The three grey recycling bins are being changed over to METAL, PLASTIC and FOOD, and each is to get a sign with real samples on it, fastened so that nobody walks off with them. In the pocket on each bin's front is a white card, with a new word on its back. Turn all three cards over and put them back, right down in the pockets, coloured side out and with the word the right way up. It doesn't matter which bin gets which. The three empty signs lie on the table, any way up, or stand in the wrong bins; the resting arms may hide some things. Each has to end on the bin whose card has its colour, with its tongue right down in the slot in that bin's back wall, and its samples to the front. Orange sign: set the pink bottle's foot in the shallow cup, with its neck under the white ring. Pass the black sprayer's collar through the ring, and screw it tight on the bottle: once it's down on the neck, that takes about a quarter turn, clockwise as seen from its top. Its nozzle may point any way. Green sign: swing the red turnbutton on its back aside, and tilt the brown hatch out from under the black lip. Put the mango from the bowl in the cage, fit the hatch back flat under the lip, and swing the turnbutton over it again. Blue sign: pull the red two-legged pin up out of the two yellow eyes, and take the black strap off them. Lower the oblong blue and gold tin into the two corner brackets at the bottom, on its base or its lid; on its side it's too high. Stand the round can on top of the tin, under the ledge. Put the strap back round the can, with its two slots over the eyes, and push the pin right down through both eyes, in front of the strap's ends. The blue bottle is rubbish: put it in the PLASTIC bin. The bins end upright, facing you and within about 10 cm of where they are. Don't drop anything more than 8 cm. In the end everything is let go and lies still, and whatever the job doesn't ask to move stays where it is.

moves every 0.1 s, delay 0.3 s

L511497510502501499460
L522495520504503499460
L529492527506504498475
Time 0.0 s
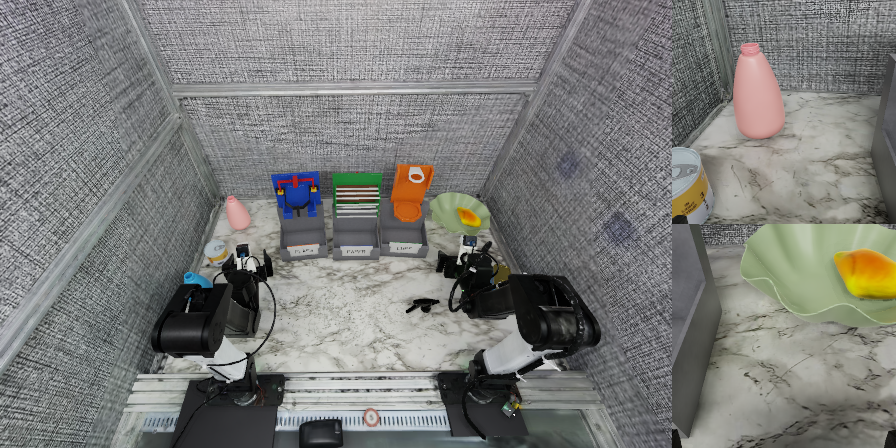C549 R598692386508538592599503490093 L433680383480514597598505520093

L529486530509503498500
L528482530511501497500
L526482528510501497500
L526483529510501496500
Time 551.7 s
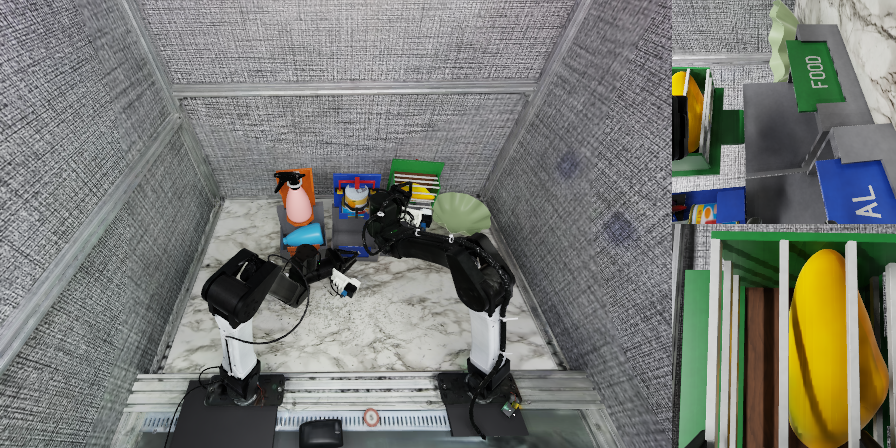C549 R560648414558499581495600505062 L521688376584520550483598489028

R497534504491496495490
R497534504491496495490
R497534504491496495490
R497534504490496495490
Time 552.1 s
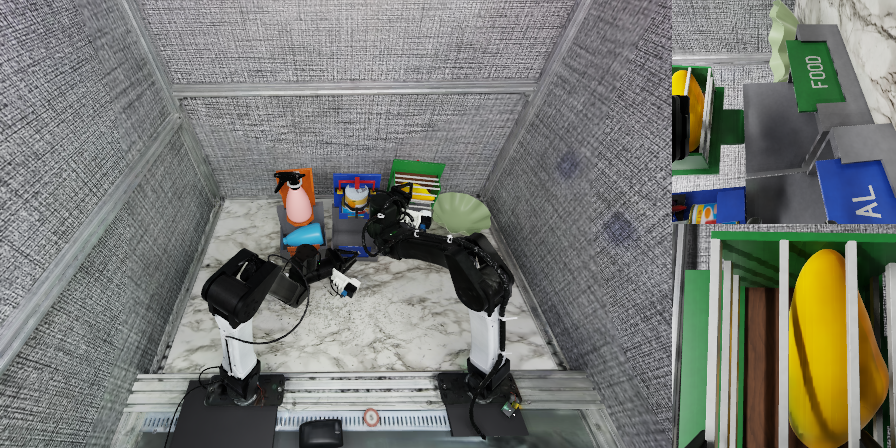C549 R560649414559498580494600507062 L521688376584520550483598489028

R496533504490495494490
R496533505490495494490
R496533504490495494490
R496533505490495494490
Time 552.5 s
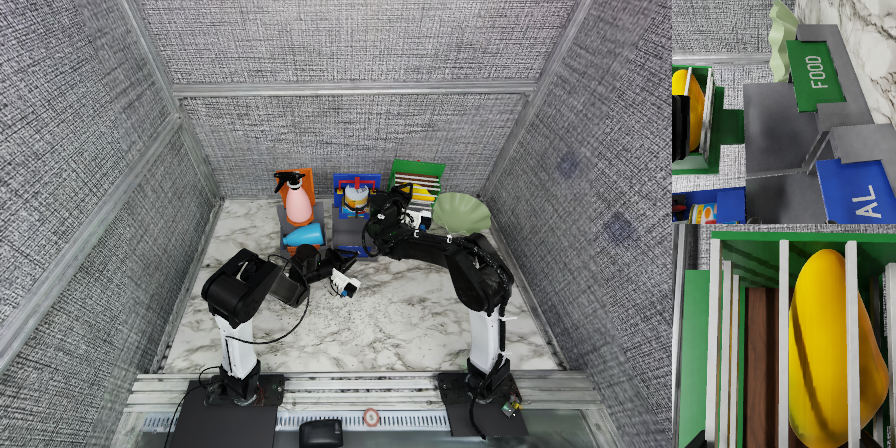C549 R560649414560497580494599508062 L521688376584520550483598489028

R496533505490495494490
R495529505490495494490
R495524505490495495490
R495520505490495495490
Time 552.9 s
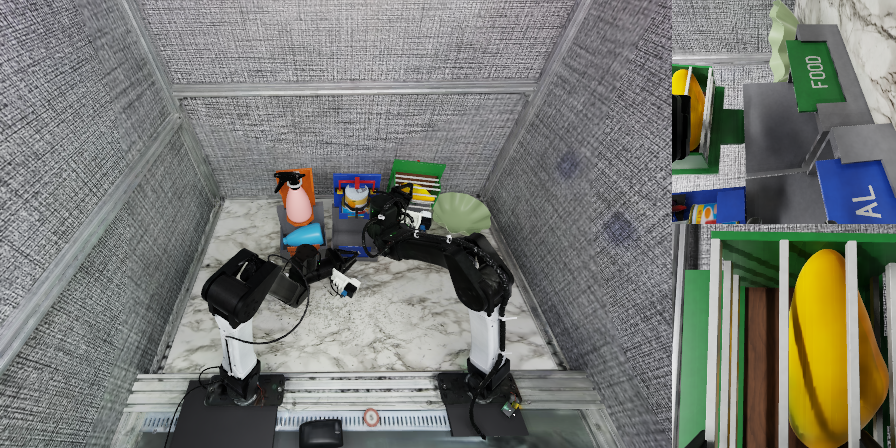C549 R560649413560497580493599509062 L521688376584520550483598489028

R495516505490495495490
R495512505491495495490
R495508504491495495490
R495504504492495496490
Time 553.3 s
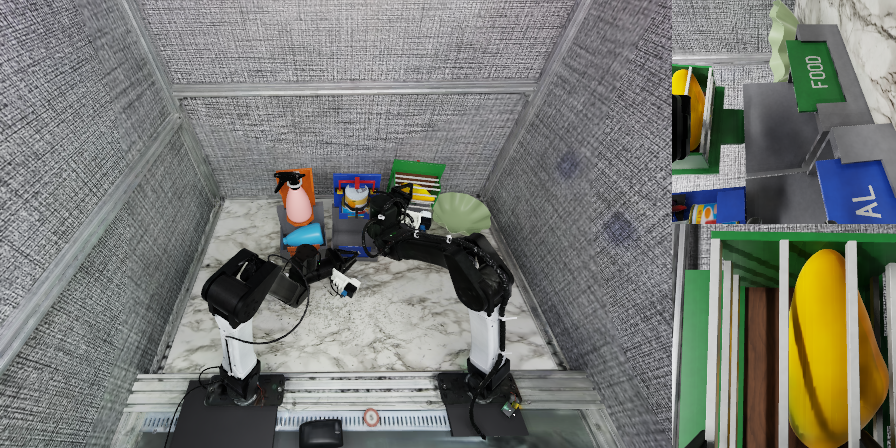C549 R560649414559497580494600508062 L521688376584520550483598489028

R495500503493495496490
R496496503494496497490
R496492502495496497490
R497493502495496498490
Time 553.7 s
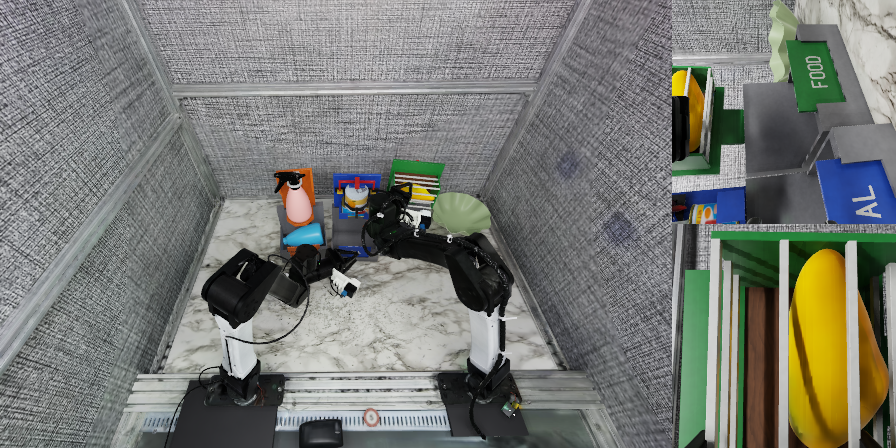C549 R560649414559498580495600506062 L521688376584520550483598489028

R498494501496496498490
R499494501497496499490
R500494500498497499490
R499494500498497499490
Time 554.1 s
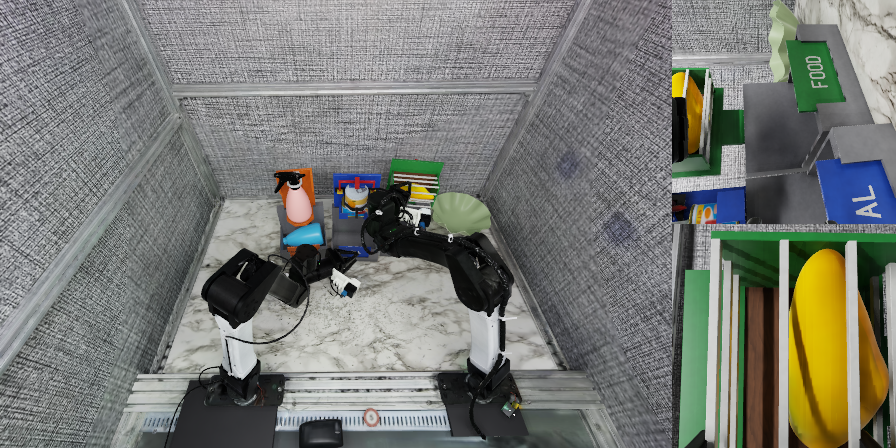C549 R559648415559500581496600503062 L521688376584520550483598489028

R499494500498497499490
R500493500
R502490498
R502488498503500502490
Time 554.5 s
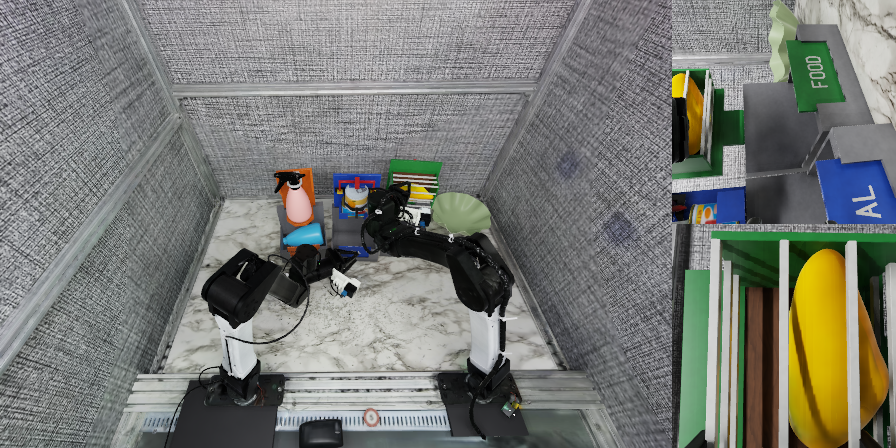C549 R558649415557501582498600500062 L521688376584520550483598489028

R502489498504500503490
R502491498503501502490
R502495498503501502490
R501498499
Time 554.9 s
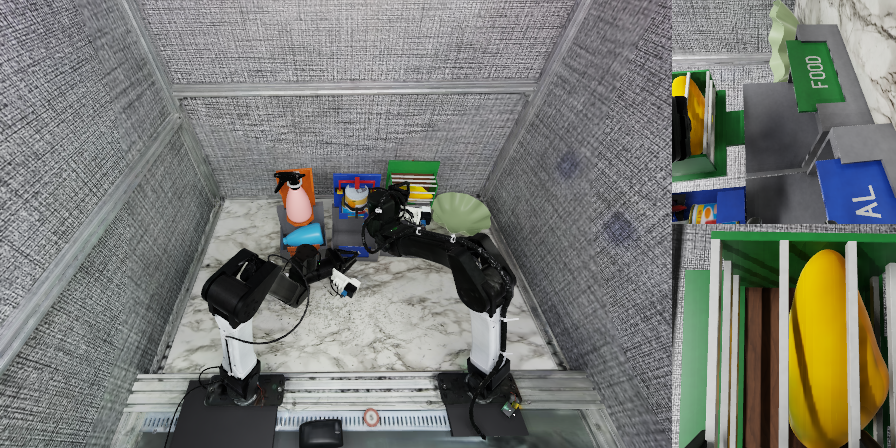C549 R558648415555502583499600498062 L521688376584520550483598489028

hold
hold
R502501499
R502502499
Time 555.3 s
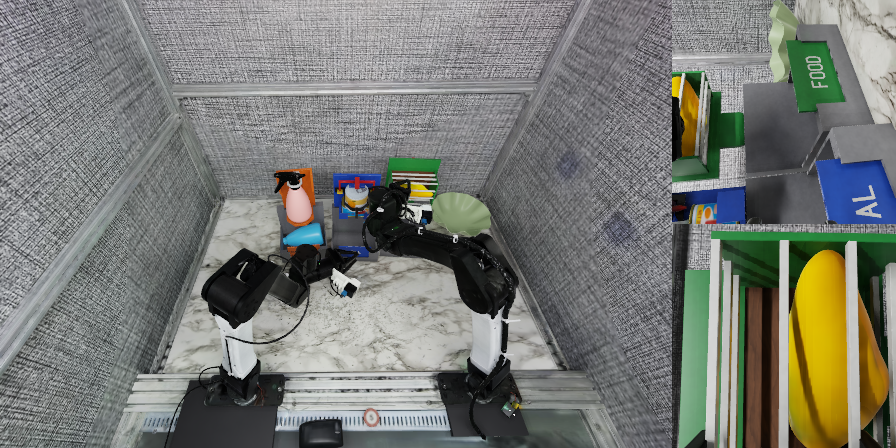C549 R558647415555501584497600501062 L521688376584520550483598489028

R502502499
R501503499
R501503499
R501503499
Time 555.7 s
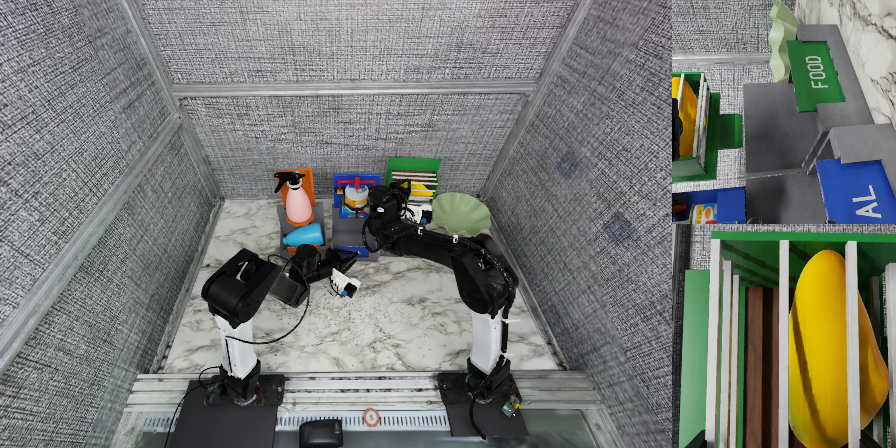C549 R558646415555501583496600501062 L521688376584520550483598489028

R501503500
R500502500
hold
hold
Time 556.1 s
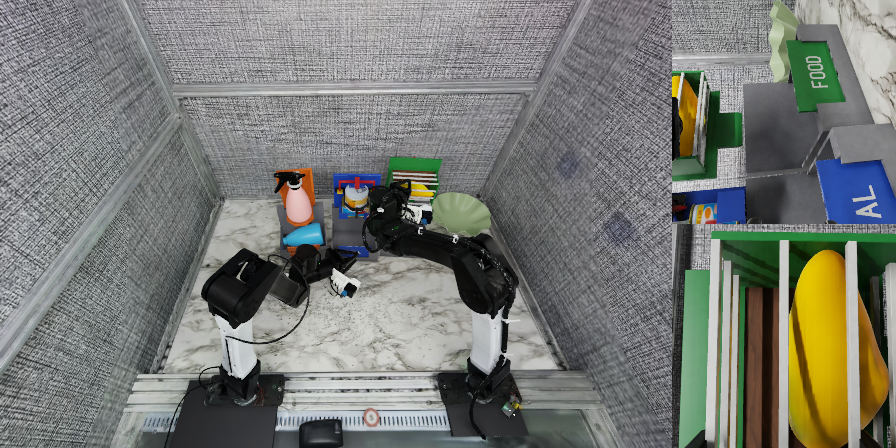C549 R559647415556501583497600501062 L521688376584520550483598489028

R501502500
R502502500499501499490
R503502500
R504502500
R503502500
R502501500
R501502501
R501504501499500499490
R501506502
R500508502498500499490
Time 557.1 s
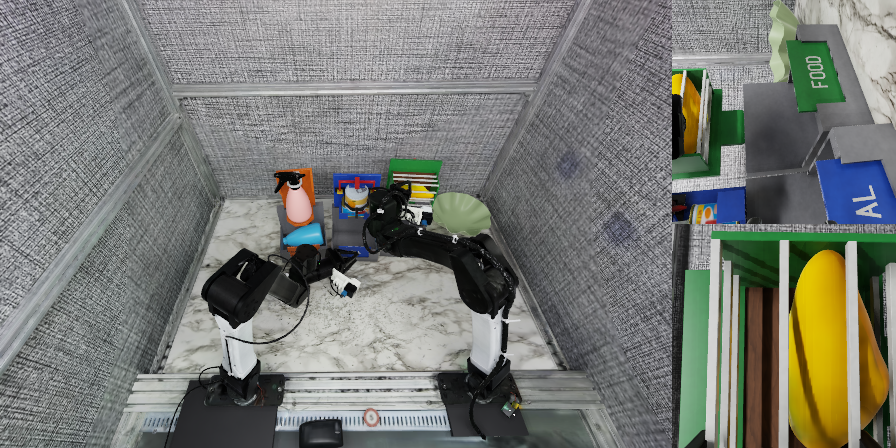C549 R559647415556501583497600501062 L521688376584520550483598489028

R500509503497500498490
R499511503497500498490
R499511503497500498490
R499511503497500498490
R499511503497500498490
R500511503497500498490
R500511503497500498490
R500510503497500498490
R500507502
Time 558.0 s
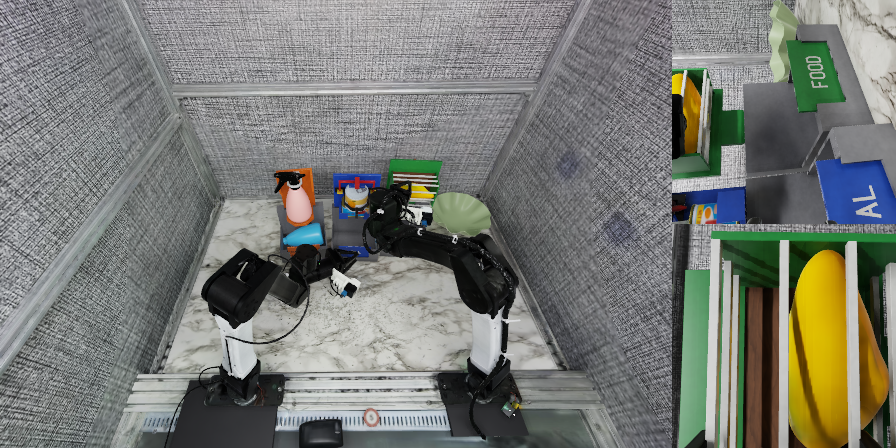C549 R559648415556501583497600500062 L521688376584520550483598489028

R500503501
hold
hold
hold
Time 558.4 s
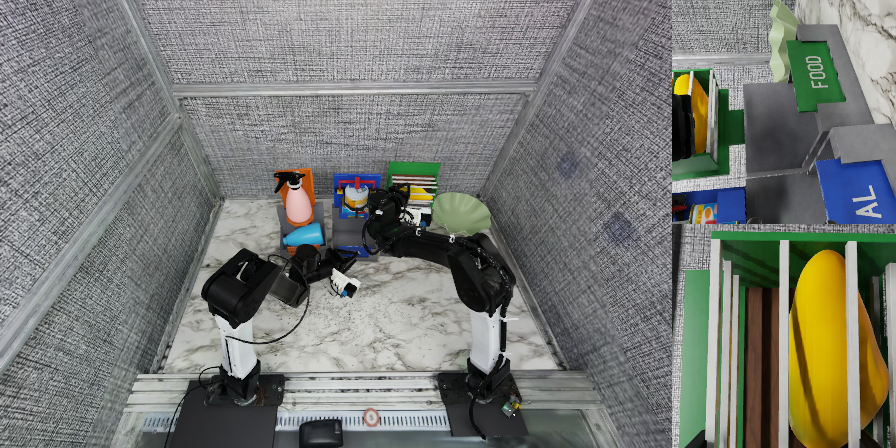C549 R559650415556502583499600498062 L521688376584520550483598489028

R501502500
R501504499501500500490
R501507499
R501510499
R501510500
R501510500
R501509499
R501508499
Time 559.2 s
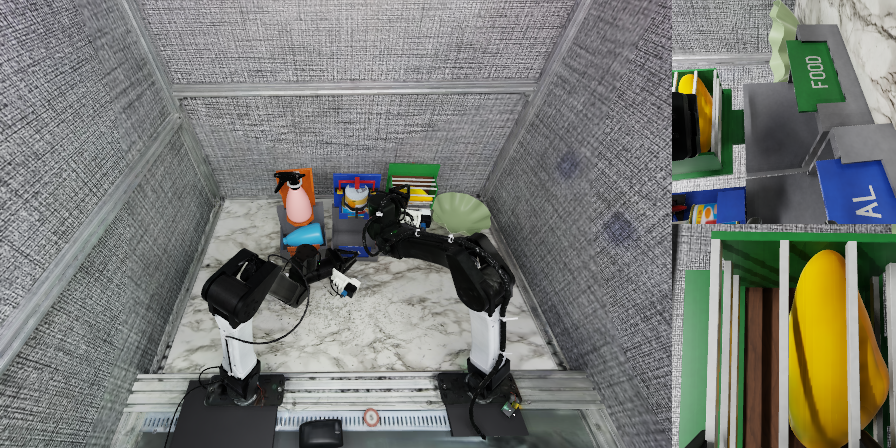C549 R559653415556502583499600498062 L521688376584520550483598489028

R501508499
R501509499
R501508499
R501505499
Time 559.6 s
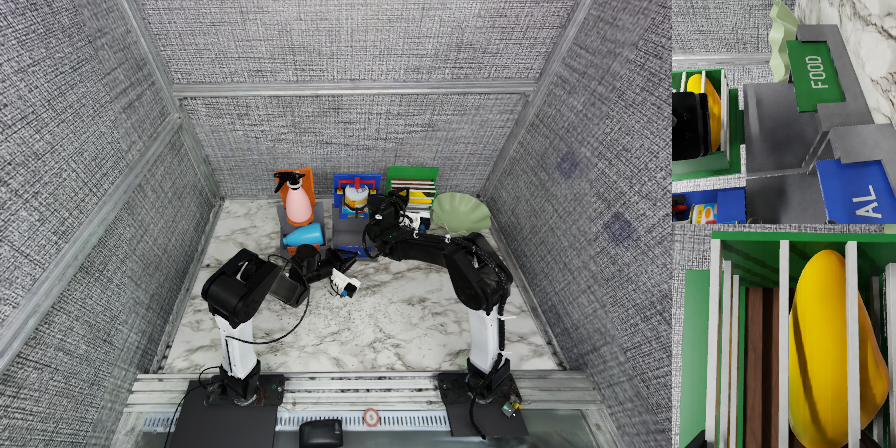C549 R559655415556502583499600498062 L521688376584520550483598489028

R501503499
R501503499
R501503499
R501502499
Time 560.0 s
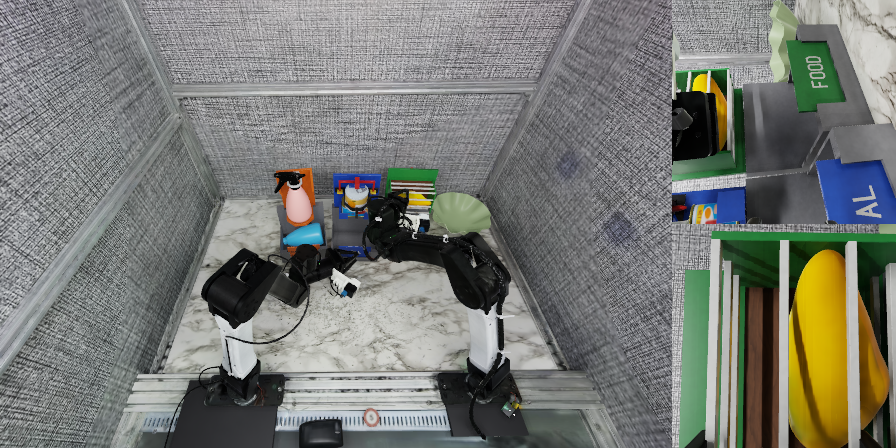C549 R559657415556502583498600498062 L521688376584520550483598489028

hold
hold
hold
hold
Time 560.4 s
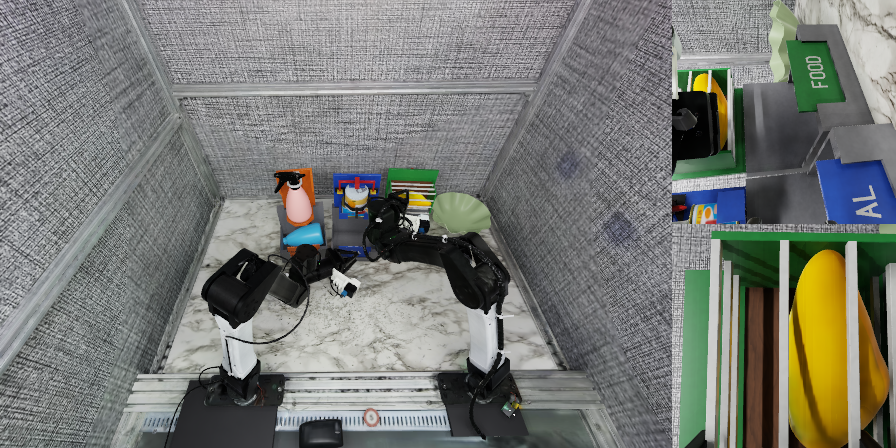C549 R559657415556501583498600500062 L521688376584520550483598489028

R500501500499500500518
R500501500499500500518
R500501500499500500516
hold
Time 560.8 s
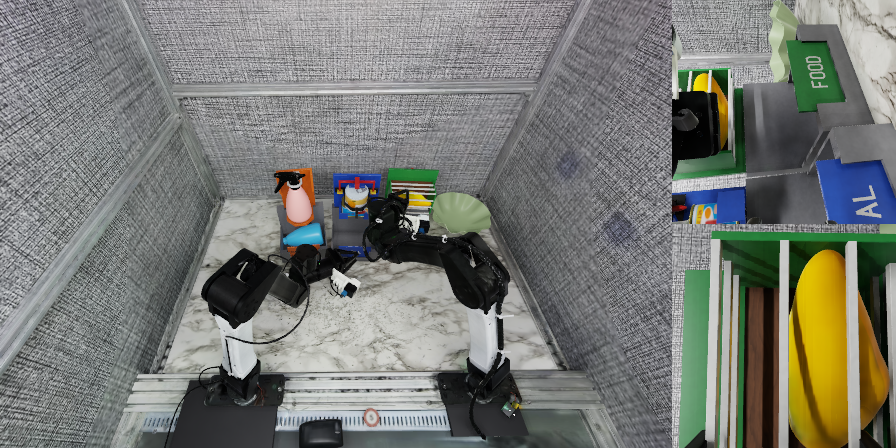C549 R559657415556501583498600500070 L521688376584520550483598489028

R498502500
R498501500
R498501500 L500502485501501501500
L500504470502503501500
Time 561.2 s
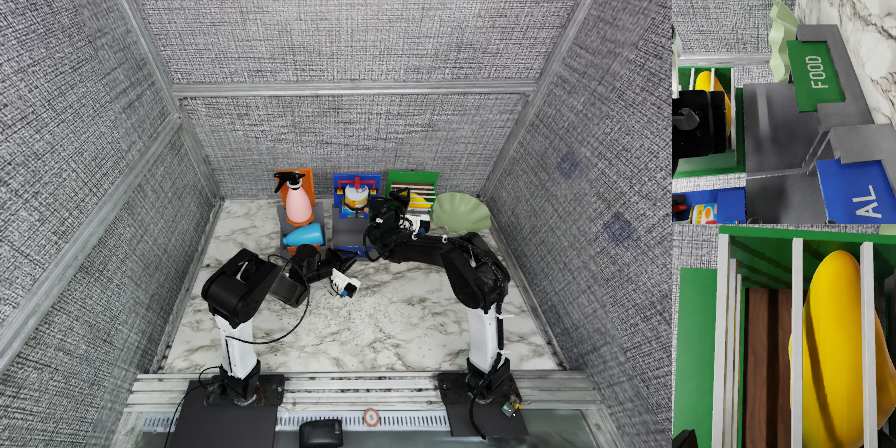C549 R560657415556501583498600499079 L521688376584520550483598489028

R495500493 L500507457502504502500
R492499486 L499501454504504502500
R493498479 L498492472506502500500
R492495474 L498488489506500499500
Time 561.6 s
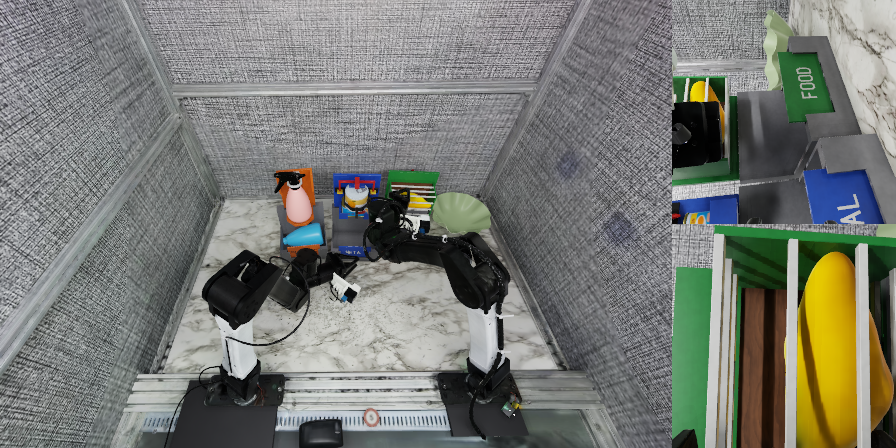C549 R560658415557502582499600498079 L521692368585524546480597487028

R496488469 L497490500505498499500
R498487465 L497493501503498499500
R503484463501500502500 L496494501502498499500
R507481463501500501500 L496494500
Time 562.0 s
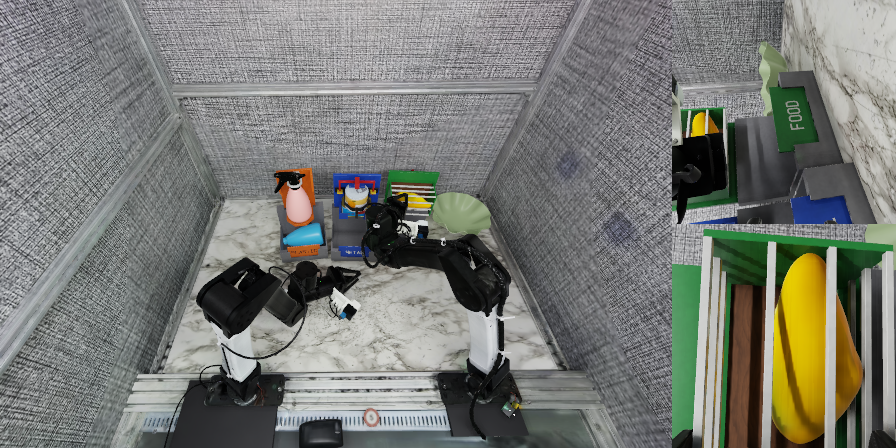C549 R557660409555503583500600497079 L521691361587523544479597490028

R516475465500497498500 L497495500
R523473467498494496500 L498496500
R519477476498494495500
R517474479498491495500
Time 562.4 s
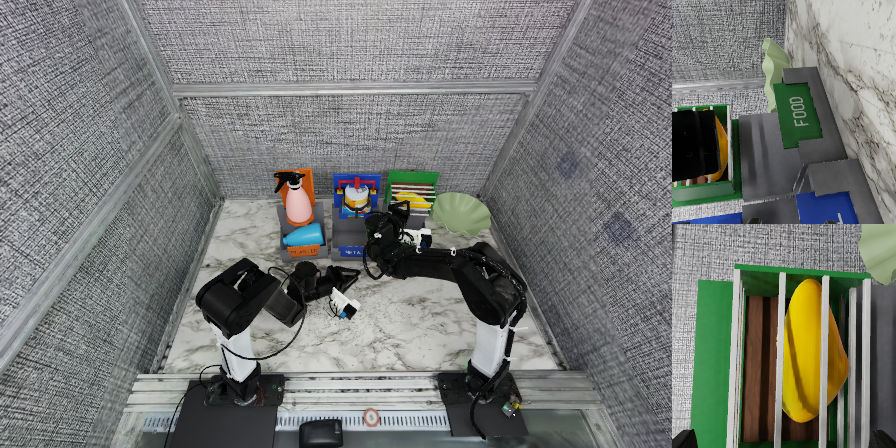C549 R560656397554503584501600495079 L521690361586521546480598492028

R518475480496489492500
R516481483495490493500
R518476481495489492500
R518477480494488491500
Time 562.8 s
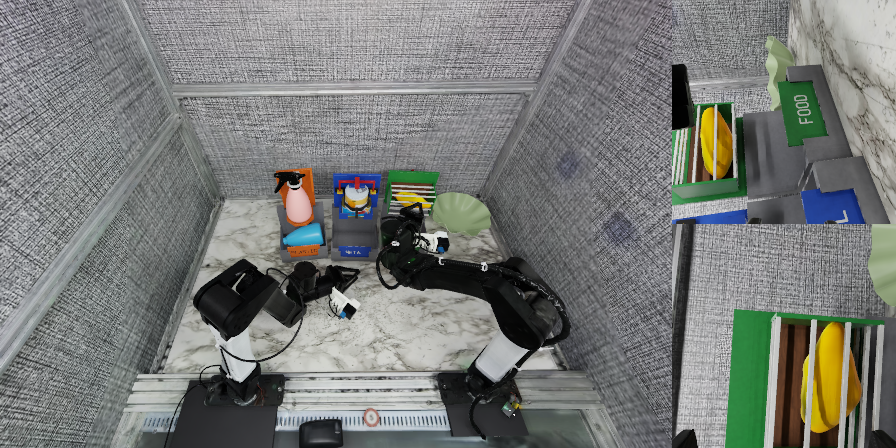C549 R567649389549503587506600493079 L521690361586521546480598492028

R515486482493489490500
R516483481494488490500
R516483480493487489500
R514489482493488490500
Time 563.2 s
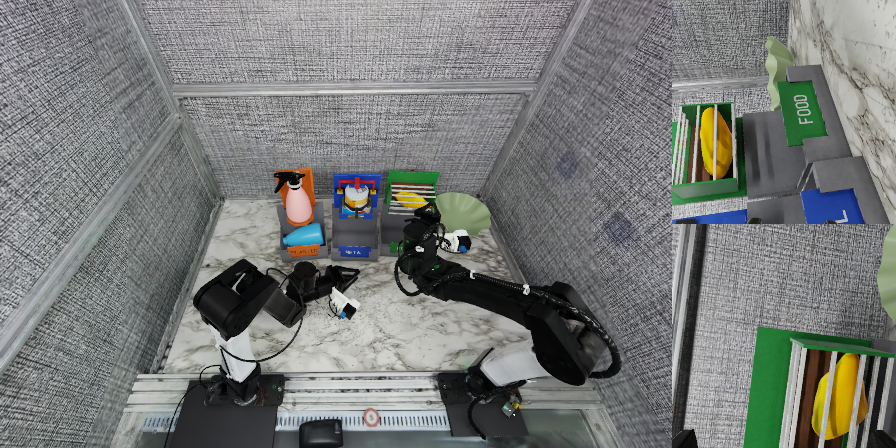C549 R574641383542503591511599491079 L521690361586521546480598492028

R514485481493488490500
R512489483492488489500
R512493483491488489500
R507497488493490491500
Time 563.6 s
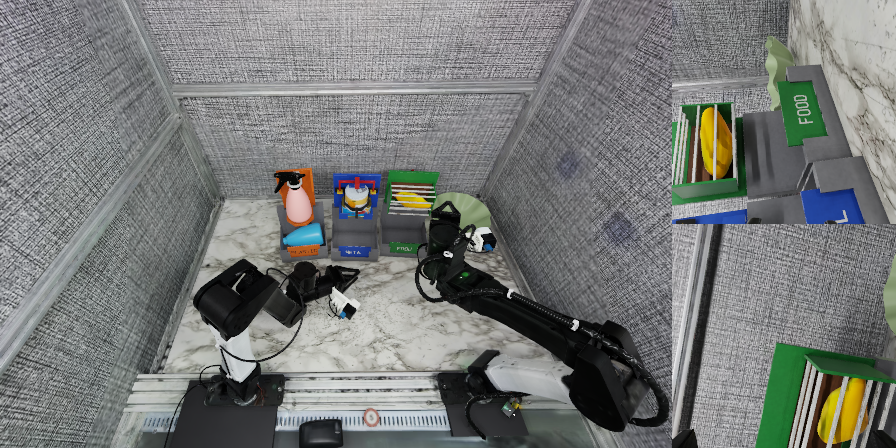C549 R579635377535504593517598489079 L521690361586521546480598492028

R503499490494491492500
R501499492495491493500
R503495491496492494500
R504492491498493495500
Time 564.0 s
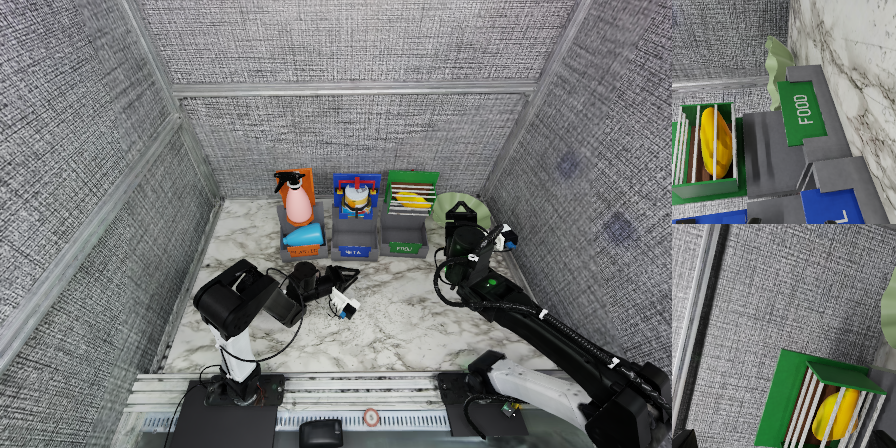C549 R584632373529507595525596485079 L521690361586521546480598492028

R503491492498493496500
R502490493499494497500
R501488494500494497500
R501484493501494498500
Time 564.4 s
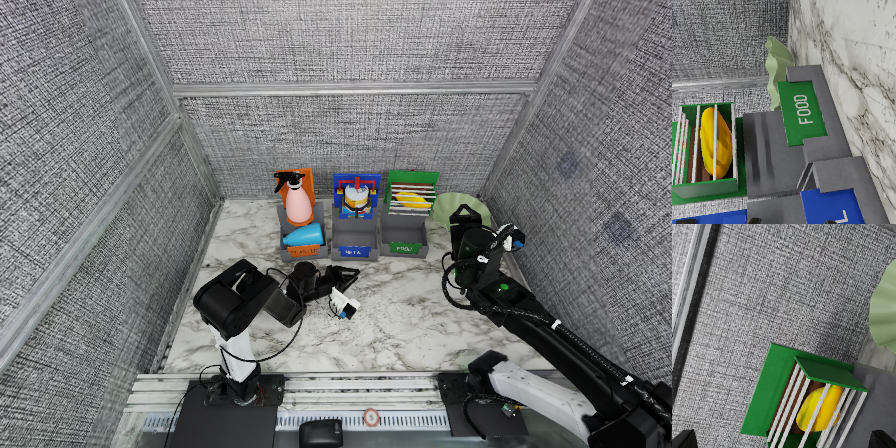C549 R586632371525511596530593481079 L521690361586521546480598492028

R501482494502495498500
R500483495503496499500
R498485497503496499500
R498487498503497500500
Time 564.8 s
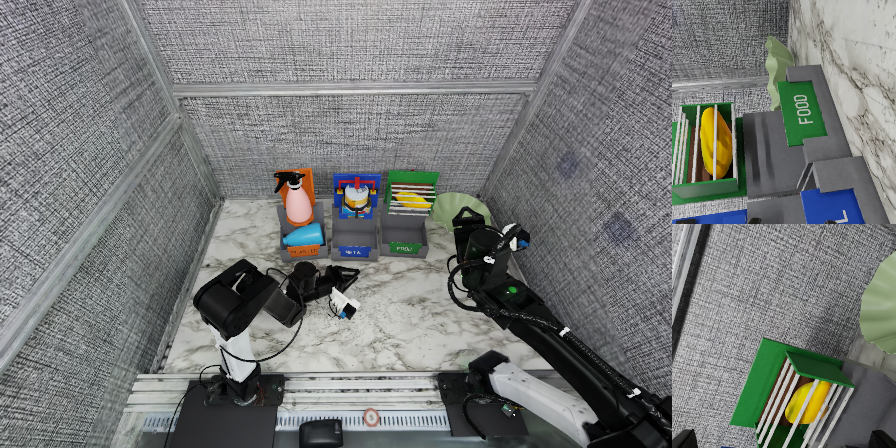C549 R588632369522514597533592480079 L521690361586521546480598492028

R499486498504498500500
R499485498504498500500
R499486498504498501500
R500489499503499501500
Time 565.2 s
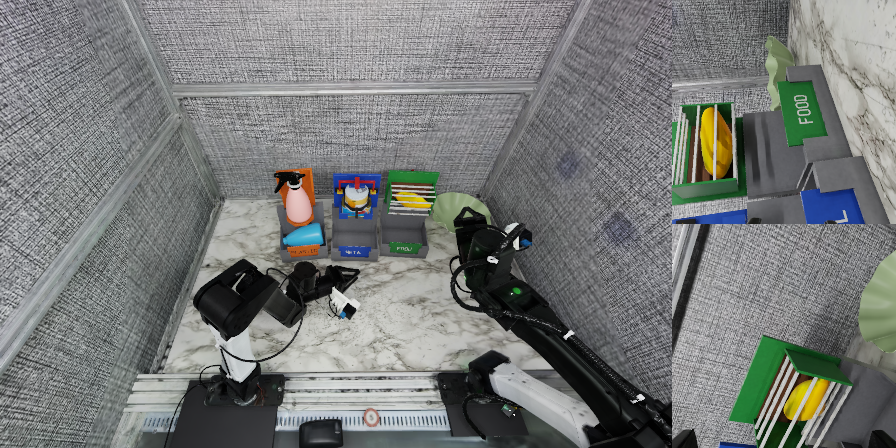C549 R587632369521514597534592479079 L521690361586521546480598492028

R500495500
hold
hold
hold
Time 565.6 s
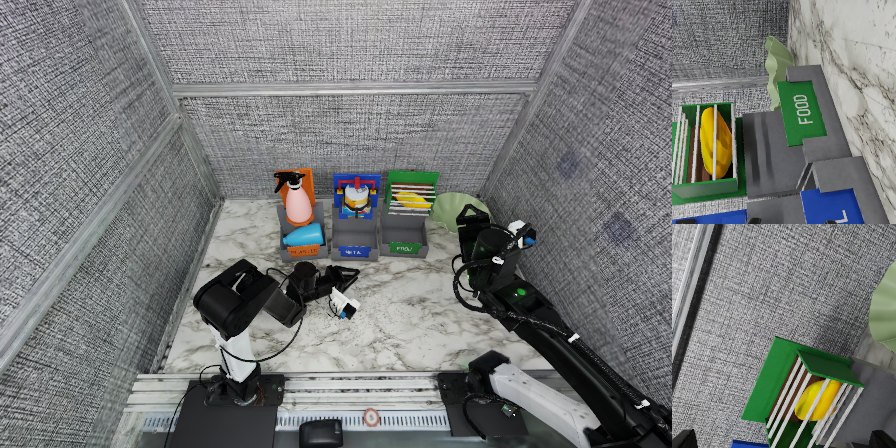C549 R587628368520512597534592482079 L521690361586521546480598492028

hold
hold
hold
hold
hold
